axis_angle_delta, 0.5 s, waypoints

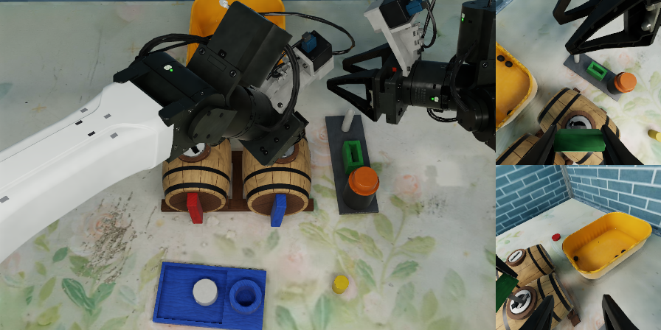R 438 -123 173, 40 84 -35, 83 -50 -23, 48. L 362 -42 171, 38 -48 -79, -78 -63 1, 44. Camera 11 4 730, 46 0 -89, 0 -100 0

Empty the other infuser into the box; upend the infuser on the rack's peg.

right position: 0.0 0.0 0.0; rotation: -0.57 -0.64 -0.50 0.1; gripper: 4.8
left position: 0.0 0.1 0.6; rotation: -0.19 -0.59 0.79 0.7; gripper: 0.0
